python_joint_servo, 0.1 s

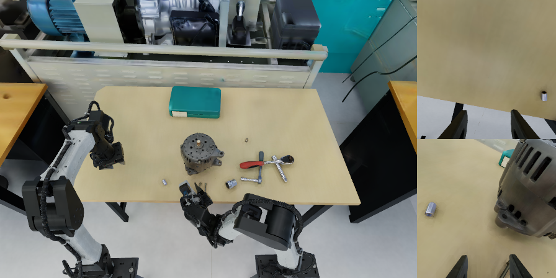R joints 67 113 37 50 45 0, 273 22 50, 90 31 -32, 40 -86 31, 41. L joints 1 102 86 -69 6 -17, 346 298 121, 7 -10 -99, 31 -94 12, 43. Camera -99 -23 948, 56 -2 -83, -2 -100 1
right.servo_j([1.165, 1.969, 0.640, 0.868, 0.779, 0.002])
right.gripper.move(0.041)
left.servo_j([0.018, 1.782, 1.494, -1.209, 0.106, -0.302])
left.gripper.move(0.043)

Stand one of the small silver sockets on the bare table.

right.servo_j([1.178, 1.820, 0.516, 1.010, 0.903, -0.065])
right.gripper.move(0.042)
left.servo_j([-0.063, 1.829, 1.504, -1.211, 0.107, -0.442])
left.gripper.move(0.042)
